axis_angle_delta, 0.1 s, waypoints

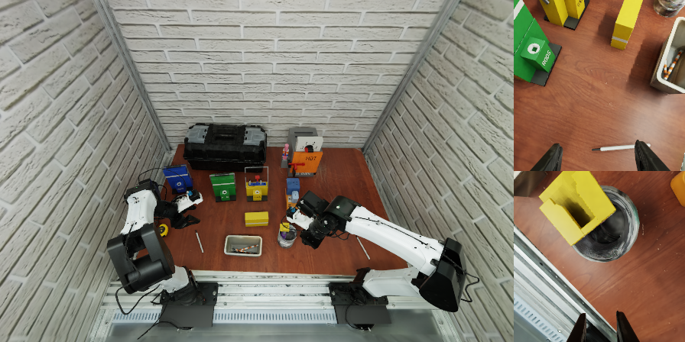R 155 -119 144, 3 17 -99, 76 -65 -8, 24. L 250 306 146, 23 -61 -76, -92 -39 3, 59. Camera -117 68 885, 62 0 -78, 0 -100 1

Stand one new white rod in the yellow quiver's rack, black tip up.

right position: -0.3 -6.5 -1.2; rotation: -0.54 0.68 -0.49 9.7; gripper: 2.4
left position: 0.0 0.0 0.0; rotation: 0.51 -0.19 -0.84 0.3; gripper: 6.0
